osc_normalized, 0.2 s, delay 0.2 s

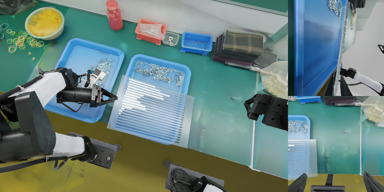R 277 -270 298, 45 1 -89, 2 -100 0, 92. L 230 184 106, 28 -88 -38, 13 -36 92, 9. Camera 94 17 700, 29 9 -95, 29 -96 0

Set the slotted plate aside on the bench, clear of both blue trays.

[0.000, 0.000, 0.000, 0.000, 0.000, 0.000, -1.00, -0.011, -0.066, 0.078, 0.017, 0.012, -0.013, 1.00]
